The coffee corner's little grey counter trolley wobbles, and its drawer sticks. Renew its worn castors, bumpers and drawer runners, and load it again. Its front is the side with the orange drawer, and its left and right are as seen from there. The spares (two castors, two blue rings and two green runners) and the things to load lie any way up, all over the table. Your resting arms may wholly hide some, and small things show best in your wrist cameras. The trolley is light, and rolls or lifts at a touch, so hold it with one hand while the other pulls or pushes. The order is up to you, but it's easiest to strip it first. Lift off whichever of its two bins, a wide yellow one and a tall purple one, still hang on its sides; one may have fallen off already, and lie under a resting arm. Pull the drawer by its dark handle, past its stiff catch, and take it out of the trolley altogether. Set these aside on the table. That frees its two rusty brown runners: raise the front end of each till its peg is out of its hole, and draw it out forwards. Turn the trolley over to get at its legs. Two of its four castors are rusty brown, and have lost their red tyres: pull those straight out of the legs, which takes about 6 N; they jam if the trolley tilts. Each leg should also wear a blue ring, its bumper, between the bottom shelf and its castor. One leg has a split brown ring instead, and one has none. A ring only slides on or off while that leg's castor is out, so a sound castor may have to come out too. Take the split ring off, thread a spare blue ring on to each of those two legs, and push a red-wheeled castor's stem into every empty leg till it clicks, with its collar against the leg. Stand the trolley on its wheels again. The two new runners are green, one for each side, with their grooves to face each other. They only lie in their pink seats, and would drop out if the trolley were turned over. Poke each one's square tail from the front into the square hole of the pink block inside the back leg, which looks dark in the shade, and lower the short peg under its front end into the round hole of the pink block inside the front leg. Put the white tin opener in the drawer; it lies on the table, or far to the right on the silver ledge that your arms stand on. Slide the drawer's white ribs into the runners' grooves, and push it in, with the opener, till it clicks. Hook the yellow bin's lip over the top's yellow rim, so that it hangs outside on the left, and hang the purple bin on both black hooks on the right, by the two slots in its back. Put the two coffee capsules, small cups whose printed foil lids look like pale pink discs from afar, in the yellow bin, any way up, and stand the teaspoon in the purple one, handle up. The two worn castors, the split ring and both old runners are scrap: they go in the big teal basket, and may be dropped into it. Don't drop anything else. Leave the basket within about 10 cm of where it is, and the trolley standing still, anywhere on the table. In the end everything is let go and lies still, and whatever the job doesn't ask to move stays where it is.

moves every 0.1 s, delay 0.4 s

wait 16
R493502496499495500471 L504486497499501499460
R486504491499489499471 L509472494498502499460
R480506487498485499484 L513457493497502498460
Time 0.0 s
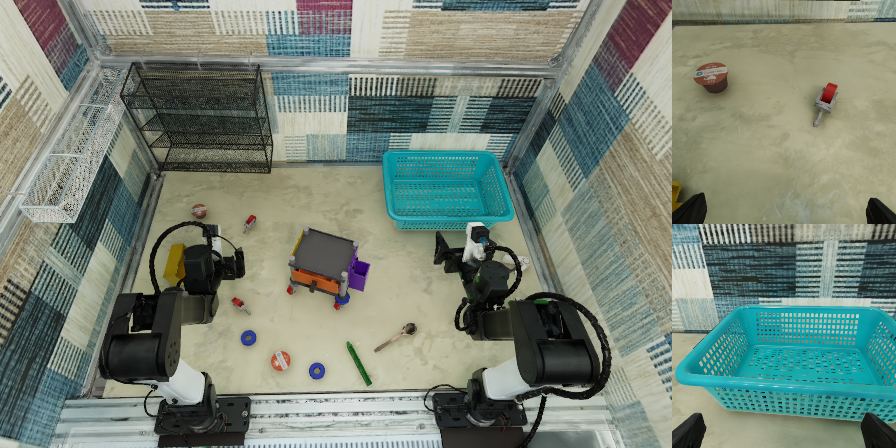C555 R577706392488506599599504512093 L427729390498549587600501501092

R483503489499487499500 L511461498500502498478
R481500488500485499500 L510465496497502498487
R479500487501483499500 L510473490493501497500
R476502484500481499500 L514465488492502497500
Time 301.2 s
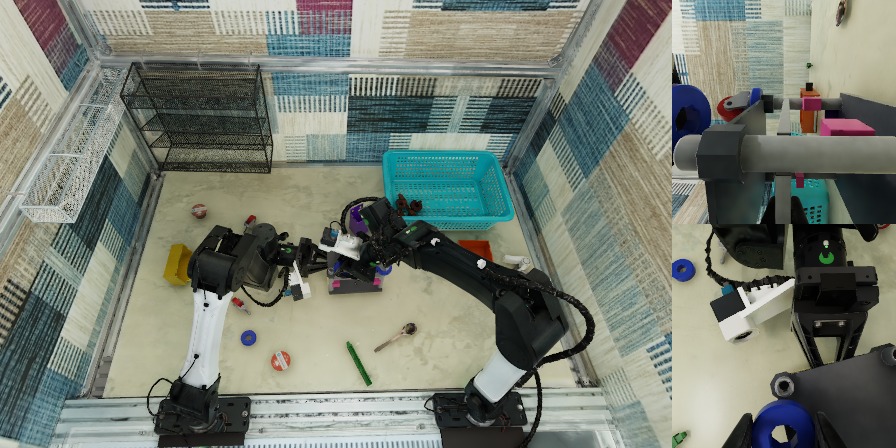C555 R503709367437577513519500598037 L503724379599499485501600501006

hold
R496501500501500500500
R492501499501500501500
R489501500501499502500
R490501500
R489502499
R488502498501500502500
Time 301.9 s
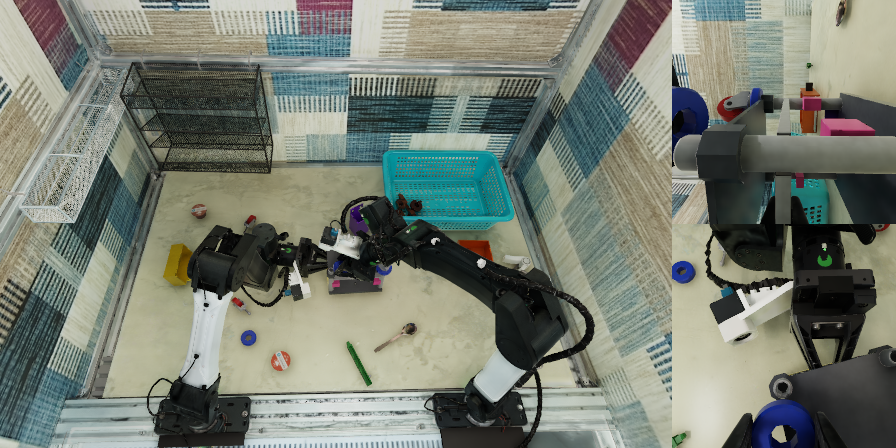C555 R503709368437577513519499598037 L503724379599499485501600501006

R490500498
R491502498
R493505498
R495506497
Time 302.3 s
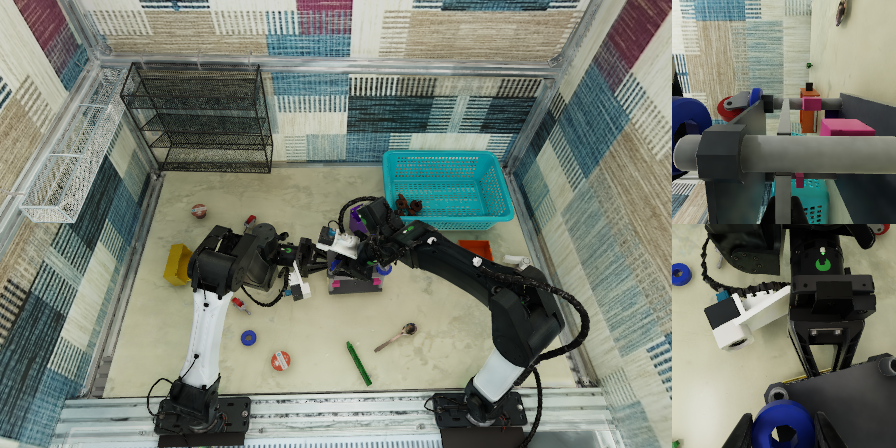C555 R501710369436576513518498598037 L503724379599499485501600501006

R496506496
R497505496
R498505496
R498505496
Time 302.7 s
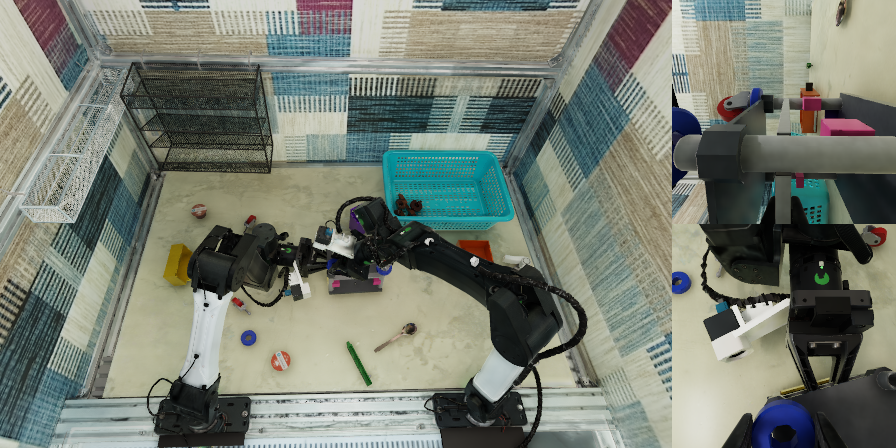C555 R499710369435574514518497598037 L503724379599499485501600501006

R498505496
R499505496
R501505498
R503505499
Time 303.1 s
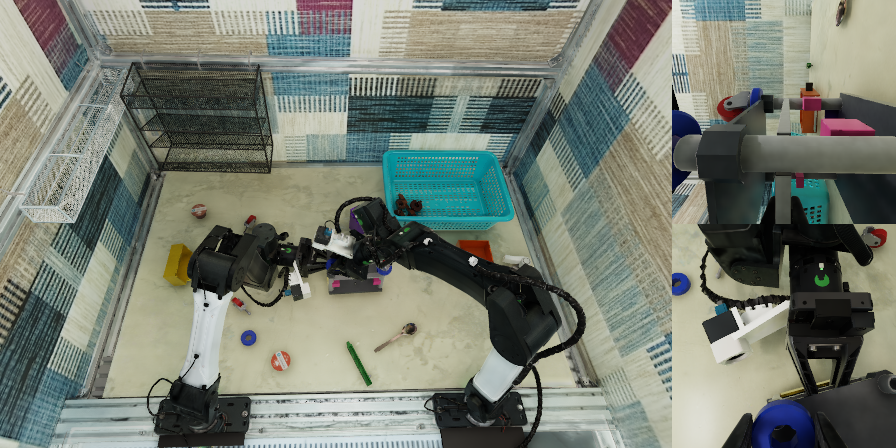C555 R499710369434574514518497598037 L503724379599499485501600501006

R503505499
R503504500
R502502500
hold
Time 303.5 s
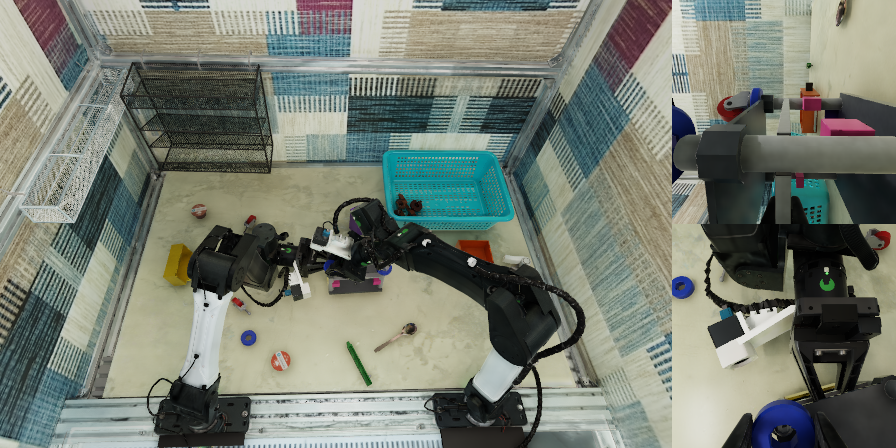C555 R498710369434574514518498598037 L503724379599499485501600501006

hold
hold
R500501500
R500502500
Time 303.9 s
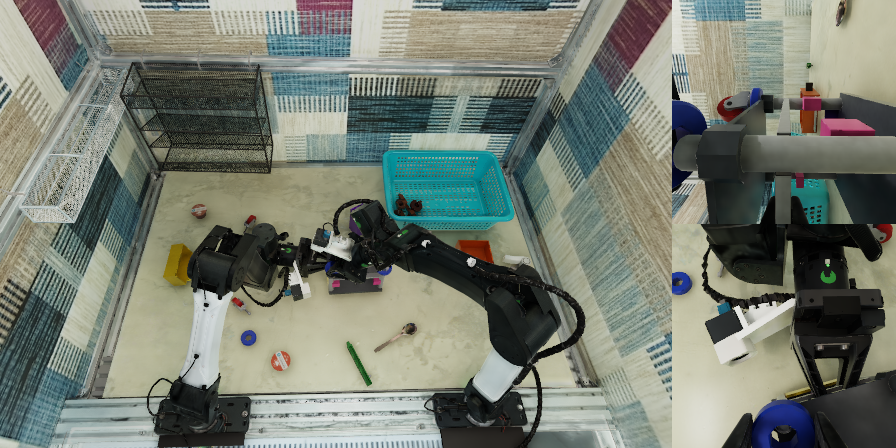C555 R498711368435575514519498598037 L503724379599499485501600501006

R500503501
R500503502
R500502502
R500502501
R499502501
R497502501
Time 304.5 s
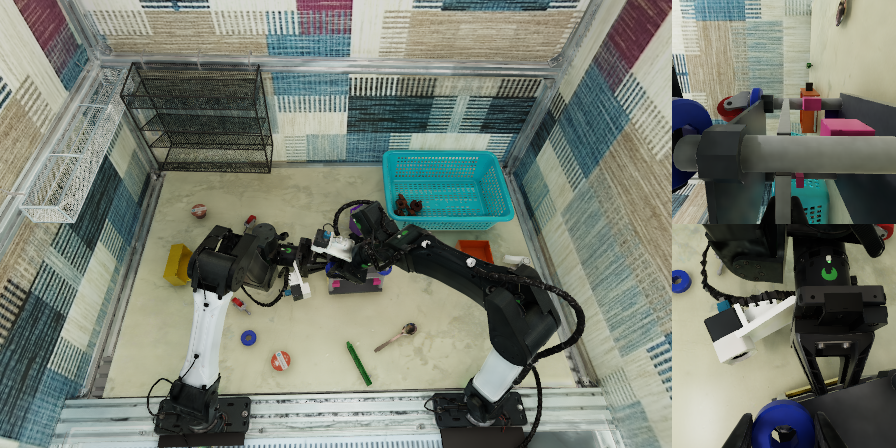C555 R499712368435575514519498598037 L503724379599499485501600501006

R496501501
R495501501
R496502501499500497500
R497504501499500494500
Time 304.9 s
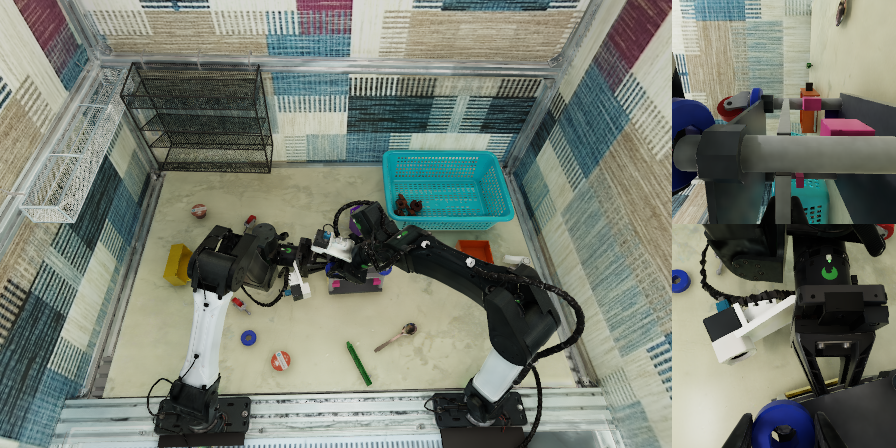C555 R498712368435575514519498598037 L503724379599499485501600501006

R498503501499500494500
R500500500499500496500
hold
hold
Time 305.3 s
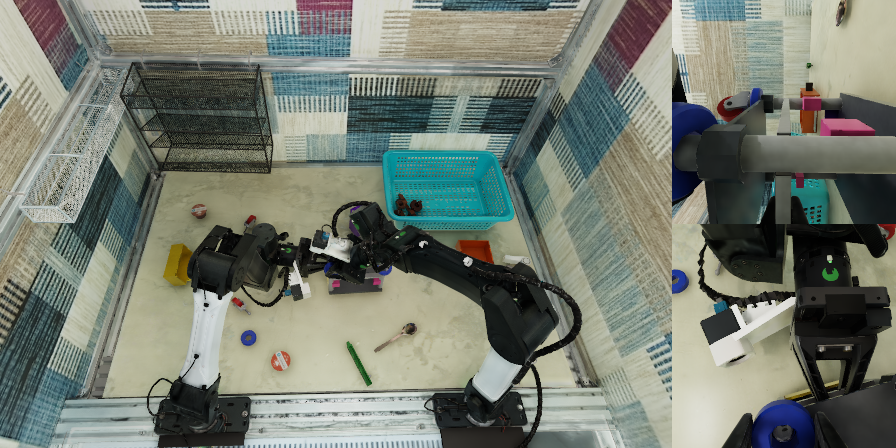C555 R497714369436576514519498598037 L503724379599499485501600501006

hold
R500500500500500498514
R500500500500500498511
R500499500500499499507
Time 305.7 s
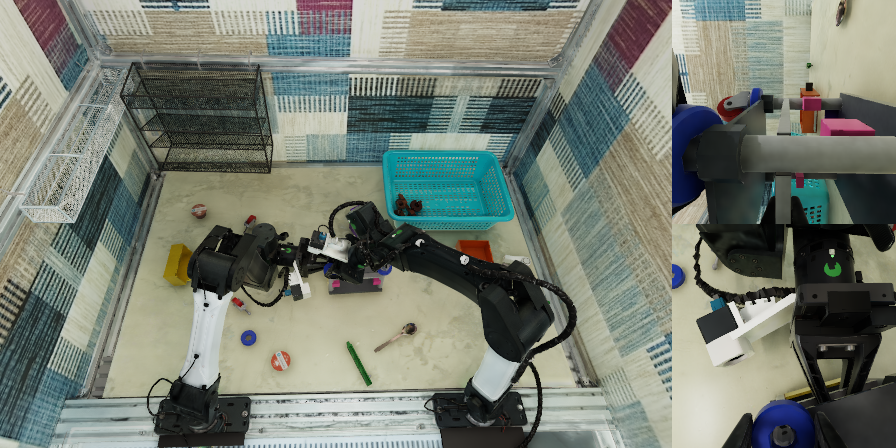C555 R497714369438577514519498598037 L503724379599499485501600501006

R499496500
R498494501
R499496500
R507489499
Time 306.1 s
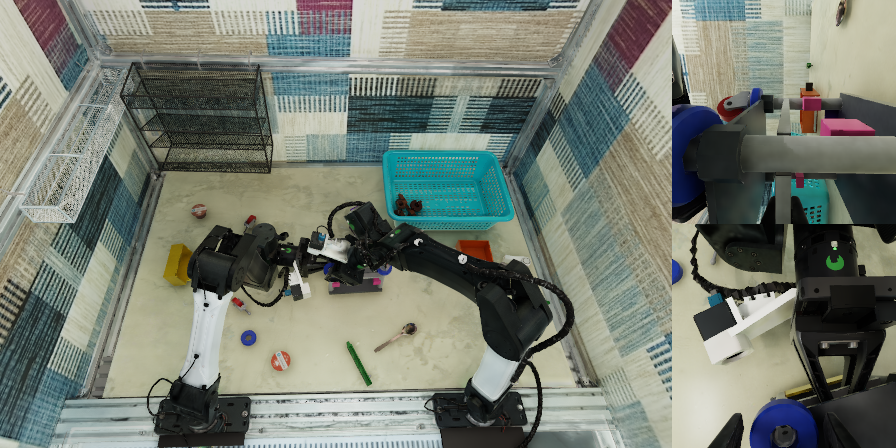C555 R498715369440579513519499598048 L503724379599499485501600501006

R514481498500500501500
R515472493498502506508
R512462488497503511508
R502458481495504519505
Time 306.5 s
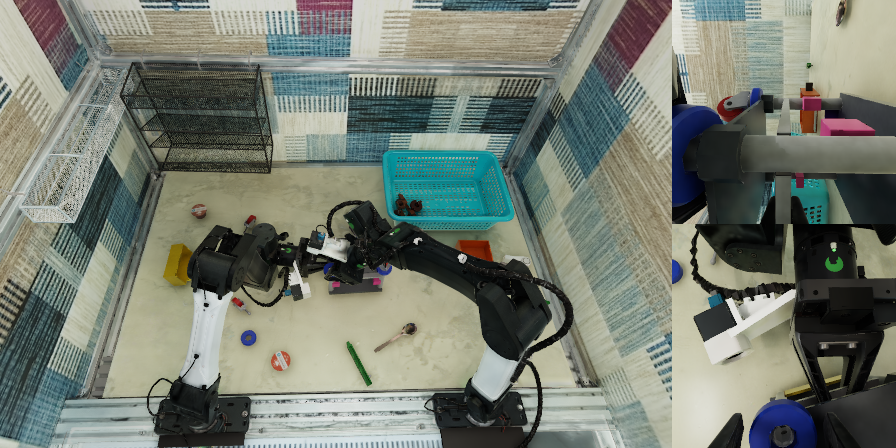C555 R498715369440579513519498598048 L503724379599499485501600501006

R495465473491504523500
R490475471487505525500
R486475473487505527500
R480473472488506528500
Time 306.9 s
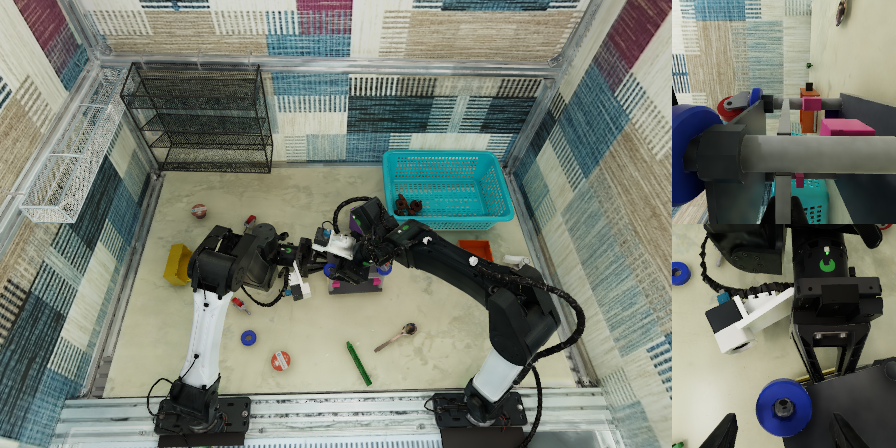C555 R500706367436575514521499598055 L503724379599499485501600501006

R475471469489506530500
R469481468492506525500
R467491471495506520500
R467499475497507515500
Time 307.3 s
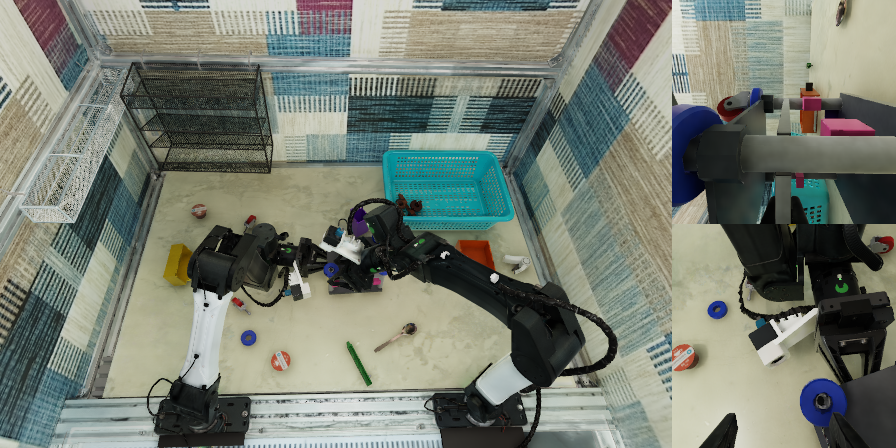C555 R499703359424564511526516595055 L503724379599499485501600501006

R470507483500508509500
R471513490502508504500
R471521494503508500500
R482518499502507500500
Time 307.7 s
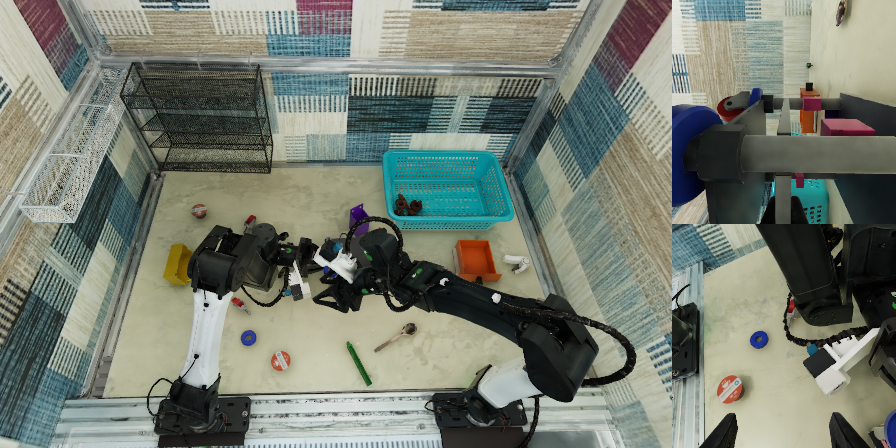C555 R490704346415552507525528593055 L503724379599499485501600501006

R483519500503506498500
R481520500505505496500
R474527495505504493500
R479516498504503496500
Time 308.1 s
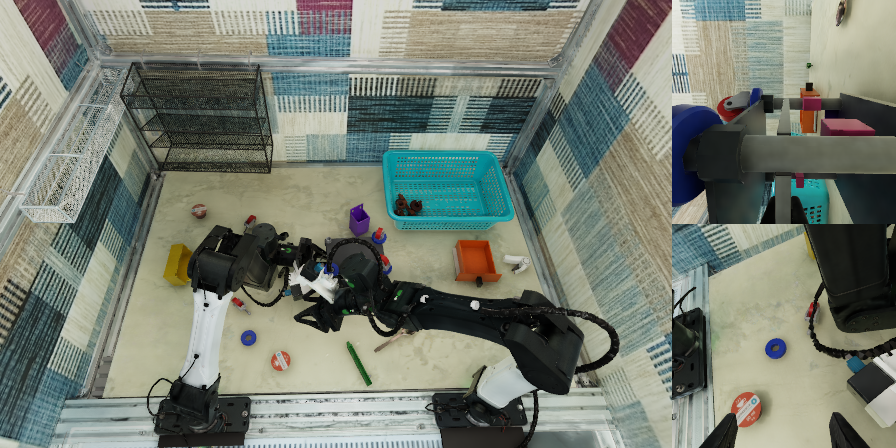C555 R481711339416553509527527592055 L503724379599499485501600501006

R478512502506503495500
R477513504506502493500
R471521500506500490500
R473528497506498486500
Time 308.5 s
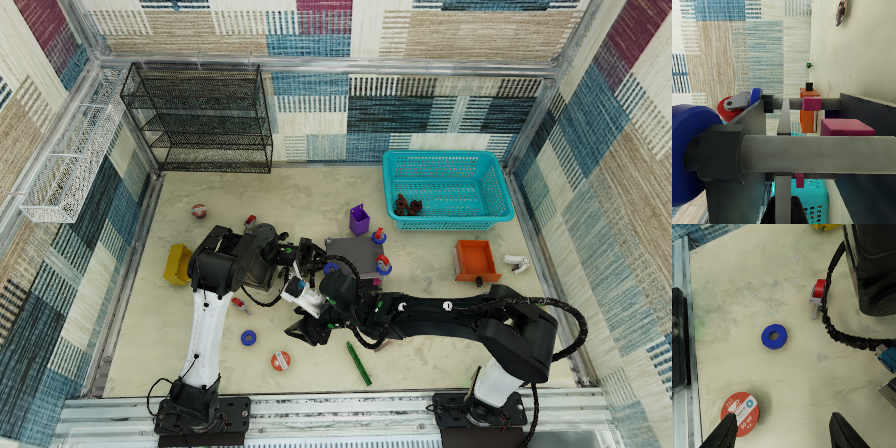C555 R475721336422561510530522593055 L503724379599499485501600501006

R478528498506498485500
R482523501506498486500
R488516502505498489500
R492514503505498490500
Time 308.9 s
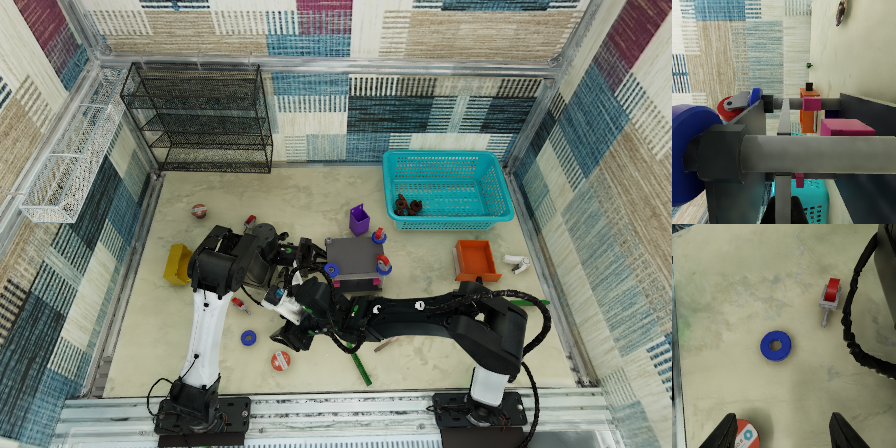C555 R466726335427568512530515594055 L503724379599499485501600501006

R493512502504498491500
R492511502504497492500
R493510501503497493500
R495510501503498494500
